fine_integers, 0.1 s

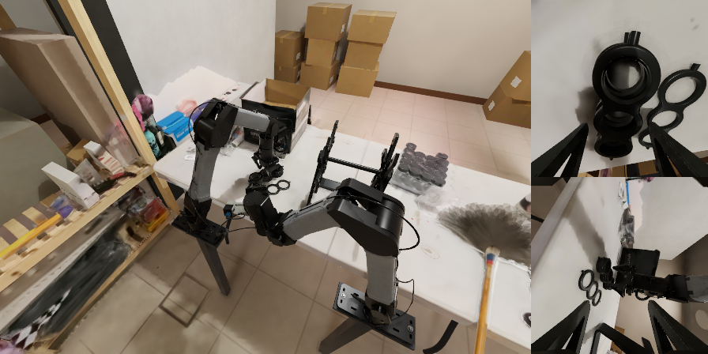R 154 155 125, 74 62 -28, 20 19 96, 78. L 351 208 42, -3 0 -100, -42 -91 1, 79. Camera -276 -107 706, 63 32 -71, 45 -89 0
15413,15476,12492,8942,19693,14691,7776,35132,20778,4159,30671,-6709,-434,7923

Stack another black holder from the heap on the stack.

15389,15467,12463,8946,19691,14664,7825,35947,19865,8163,30661,-5956,-7,8046
